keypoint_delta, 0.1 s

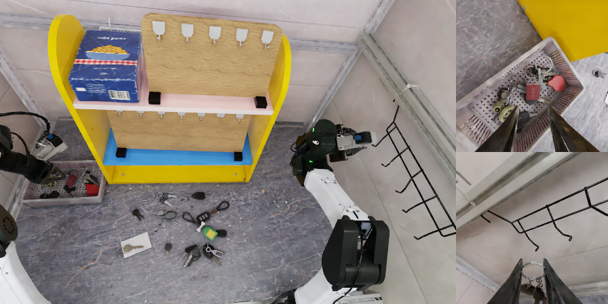R 463 513 440, 99 -2 16, 15 46 -87, 31. L -455 771 410, 40 88 27, 82 -21 -53, 43. Camera 861, 11 81 58, 99 -14 0

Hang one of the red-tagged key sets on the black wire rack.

R525506504502510486498498502 L501502499497499502505498498
